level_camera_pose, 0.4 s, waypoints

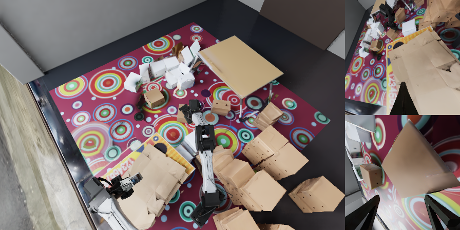R 89 1153 694, -32 80 50, 53 59 -61, 91. L -190 891 181, 43 65 63, 54 37 -75, 0. Camera 1260, 0 86 51, 100 0 0
R522788423468580550553559439091 L452723295543565563554537425000

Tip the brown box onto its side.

R525793420462580547555560442090
